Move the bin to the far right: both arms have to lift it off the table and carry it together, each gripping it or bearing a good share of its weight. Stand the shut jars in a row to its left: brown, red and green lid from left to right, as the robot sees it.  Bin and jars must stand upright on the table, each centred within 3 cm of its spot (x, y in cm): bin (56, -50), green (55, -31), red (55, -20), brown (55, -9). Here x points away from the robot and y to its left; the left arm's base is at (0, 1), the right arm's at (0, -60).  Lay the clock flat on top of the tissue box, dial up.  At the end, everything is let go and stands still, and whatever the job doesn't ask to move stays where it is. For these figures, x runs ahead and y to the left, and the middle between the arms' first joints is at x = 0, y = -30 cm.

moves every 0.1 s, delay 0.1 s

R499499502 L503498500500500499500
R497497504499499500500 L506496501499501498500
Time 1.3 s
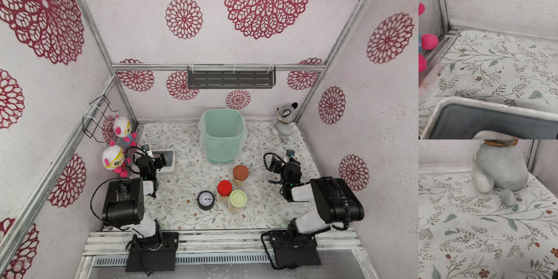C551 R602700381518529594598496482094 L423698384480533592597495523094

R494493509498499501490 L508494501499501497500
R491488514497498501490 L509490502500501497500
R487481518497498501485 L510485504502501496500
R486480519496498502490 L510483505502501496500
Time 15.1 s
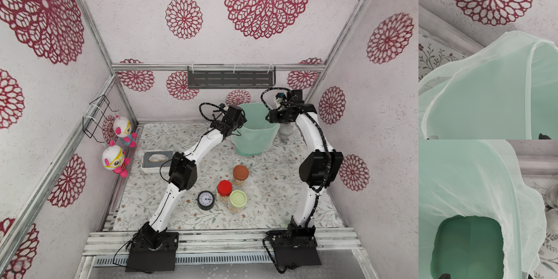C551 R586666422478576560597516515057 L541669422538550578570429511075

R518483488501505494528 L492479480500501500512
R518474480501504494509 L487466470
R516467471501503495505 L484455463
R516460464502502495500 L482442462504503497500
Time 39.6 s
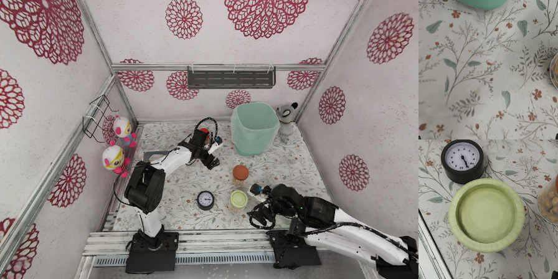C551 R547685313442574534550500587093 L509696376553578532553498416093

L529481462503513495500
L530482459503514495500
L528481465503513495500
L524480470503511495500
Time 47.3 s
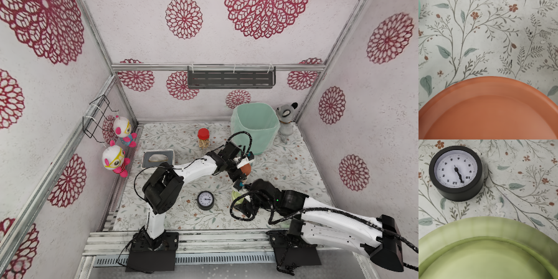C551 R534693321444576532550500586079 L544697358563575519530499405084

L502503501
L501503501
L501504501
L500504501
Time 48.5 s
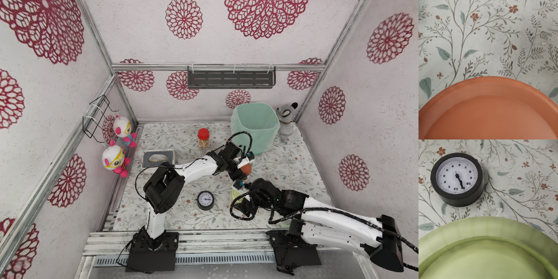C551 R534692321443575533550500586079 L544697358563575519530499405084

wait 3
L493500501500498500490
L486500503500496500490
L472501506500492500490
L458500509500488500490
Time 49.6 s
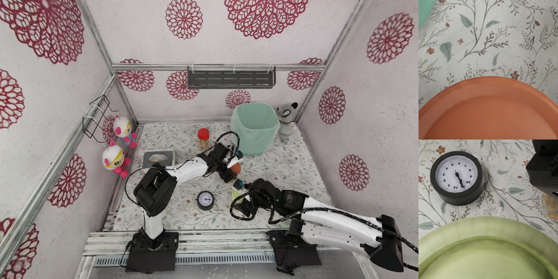C551 R534693321443575533550500586079 L530700361560576525542497409084

L464493511503488500490
L464495512502488500490
L462496514502487500490
L454496516502484500490
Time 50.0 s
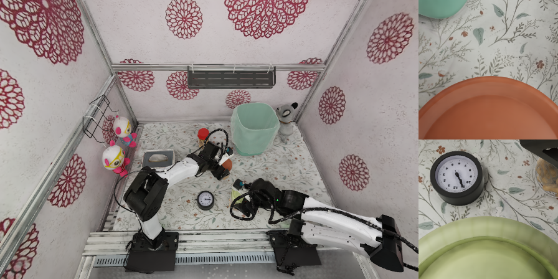C551 R534693321443575533550500586079 L520699365557576533552498415084

L463495513502487501490
R498497504 L464494516503487501490
R496495507500502499490 L463495517503487501490
R494492510500503499490 L456496520502484500490
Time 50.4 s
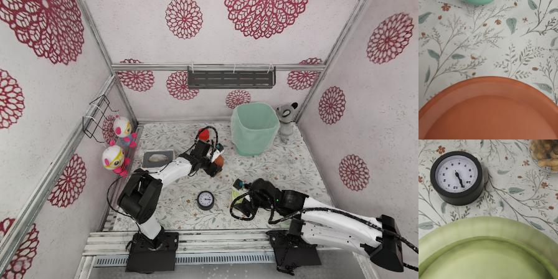C551 R534693321443576533550500586079 L509699370552575540562498422084

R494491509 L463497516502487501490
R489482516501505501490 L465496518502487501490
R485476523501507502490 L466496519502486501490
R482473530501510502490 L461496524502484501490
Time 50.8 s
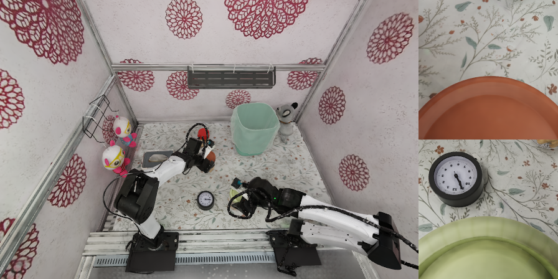C551 R532692322445577532551501586079 L499699375547575546572498430084

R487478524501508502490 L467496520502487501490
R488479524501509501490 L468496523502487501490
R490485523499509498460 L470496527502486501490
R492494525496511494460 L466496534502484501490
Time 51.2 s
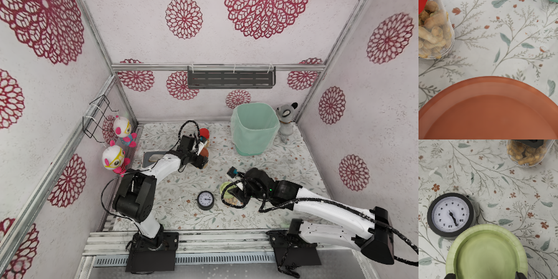C551 R525681330441571539556501583039 L490699381541575551580498439084

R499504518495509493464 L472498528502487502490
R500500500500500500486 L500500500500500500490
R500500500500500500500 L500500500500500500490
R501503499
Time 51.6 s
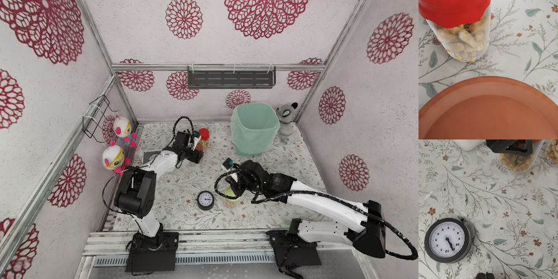C551 R520675336441568543560502580000 L484698387536575556585498447084

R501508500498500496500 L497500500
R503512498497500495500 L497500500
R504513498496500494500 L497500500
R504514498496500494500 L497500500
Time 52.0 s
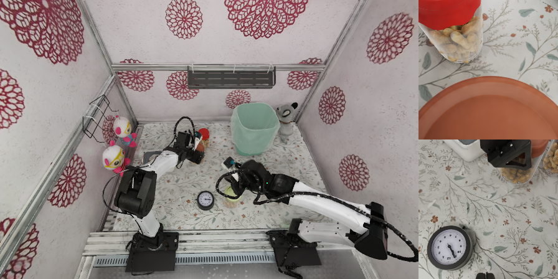C551 R519673336439565545560502580000 L485698387537575555584498446084

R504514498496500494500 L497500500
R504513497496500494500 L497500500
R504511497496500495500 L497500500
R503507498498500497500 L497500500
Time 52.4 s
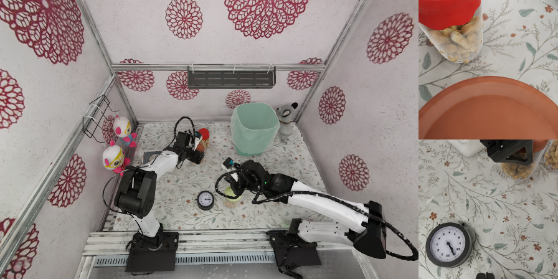C551 R520675336440567544560502580000 L485698387537575555584498446084

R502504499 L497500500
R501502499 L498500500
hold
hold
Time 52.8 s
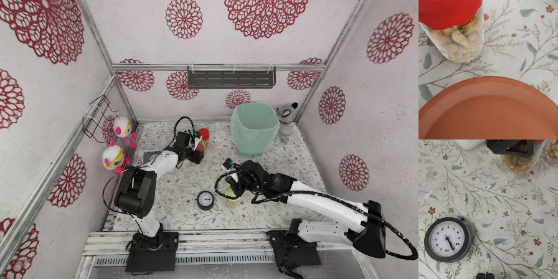C551 R520676336442569543560501580000 L484698387537575555584498446084

hold
R505503496499500499540 L494500507500497501490
R510506492499499498540 L490500513500495501490
R520511484498498497540 L483500525500491501490
R529515478497497496540 L478500536500487501490
R531516476497497495540 L478502538500486500490
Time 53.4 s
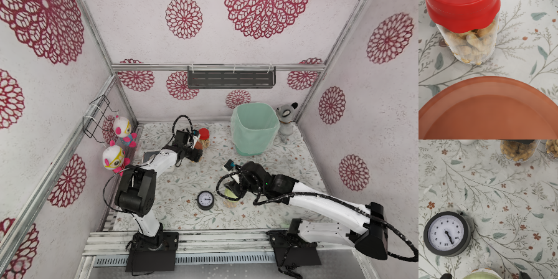C551 R523678334443570542560501580056 L481697391534574558587499451084

R530517475497496494529 L476503537499486501490
R530520474497495494512 L476503537499485501490
R531522474496495493505 L476502538499485501490
R529520475496495493500 L474503539499484500490
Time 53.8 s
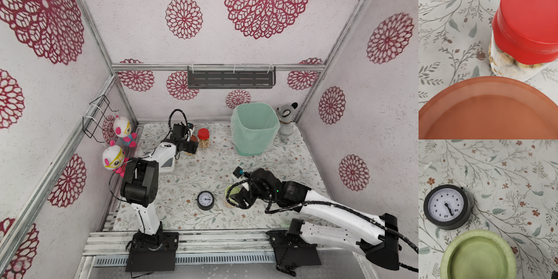C551 R533681327444573539558501581093 L473697403525574562593499464084

R526518477496496494500 L473504539499484500490
R522517481497496495500 L476506533499486501490
R518516483497496495500 L479514529499487501490
R514514486497497496500 L482521525498488501490
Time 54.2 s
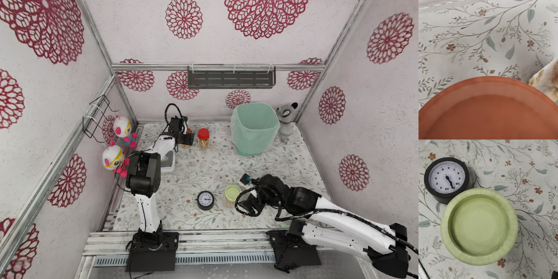C551 R540684321446576536556500583093 L466698415516574566597500477084

R509511490498497496500 L488527518498491501490
R506509492498498497500 L492529512499494501490
R504507494499498498500 L496522507500497500490
R503506495 L498517506
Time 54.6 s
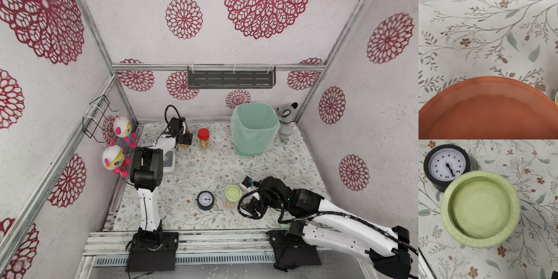C551 R542686319448578535556500583093 L462705419510576564599500484084

R502506496 L498513504
R502506496 L498513502
R502505497 L499513501
R501502498 L499512501
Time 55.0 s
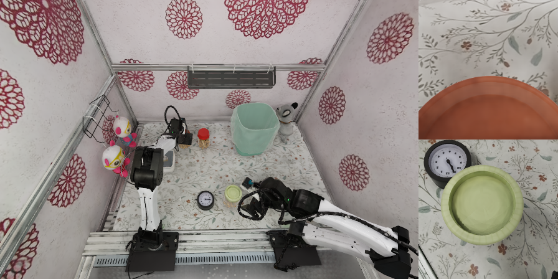C551 R543687319448578534555500583093 L462706420510575566599500485084

L499512501499499501514
L499512500499499501509
L499511500499499501509
L498515495496499501500
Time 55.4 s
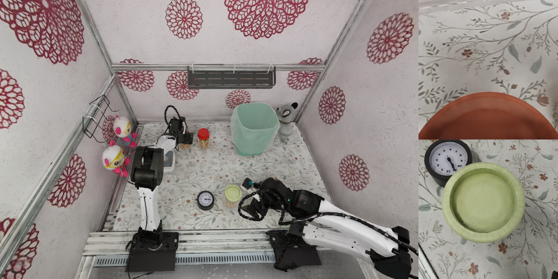C551 R543687318448579534555500584093 L462704422511572569599500485092

L498519491494499501500
L499519490493499501500
L498511485494500501500
L498499483495500501500
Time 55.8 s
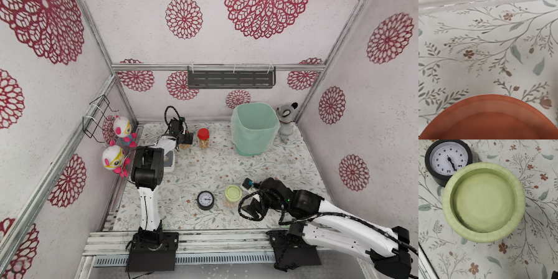C551 R543687318448579534554500584093 L462706422510572569599500486093

L497482476497500501500
L497462473
L498455477
L500449476504502499500
